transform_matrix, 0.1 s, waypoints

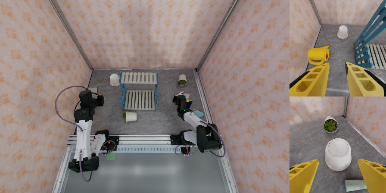R 321 -325 96, 78 -34 -53, -39 -92 0, 93. L 247 328 260, 77 7 -63, 9 -100 0, 35. Camera -160 -4 985, 50 0 -87, 0 -100 -1
right matrix: 0.486 -0.391 0.782 0.321 -0.202 -0.920 -0.335 -0.325 0.850 0.005 -0.526 0.096; gripper: 0.093
left matrix: 0.632 0.091 0.770 0.247 0.062 -0.996 0.067 0.328 0.773 0.005 -0.635 0.260; gripper: 0.035

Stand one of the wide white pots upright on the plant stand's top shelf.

right matrix: 0.473 -0.386 0.792 0.342 -0.191 -0.922 -0.336 -0.335 0.860 0.007 -0.510 0.086
left matrix: 0.632 0.088 0.770 0.247 0.062 -0.996 0.064 0.329 0.773 0.007 -0.635 0.259; gripper: 0.036
